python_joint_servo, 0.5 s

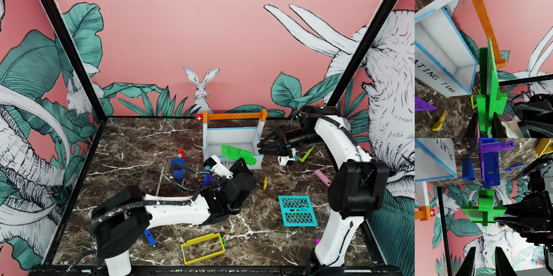R joints 1 110 102 -87 -66 91, 348 -145 263, -5 92 -40, -99 0 12, 21. L joints -65 101 62 20 -50 -85, 311 -74 226, 94 -25 -22, 12 -37 92, 14. Camera -136 48 887, 64 -1 -76, 0 -100 1
right.servo_j([0.011, 1.926, 1.777, -1.512, -1.153, 1.585])
right.gripper.move(0.021)
left.servo_j([-1.137, 1.762, 1.091, 0.356, -0.865, -1.476])
left.gripper.move(0.014)

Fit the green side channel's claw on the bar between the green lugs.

right.servo_j([-0.034, 1.855, 1.727, -1.487, -1.013, 1.396])
left.servo_j([-1.161, 1.888, 1.251, 0.166, -0.949, -1.349])
left.gripper.move(0.000)
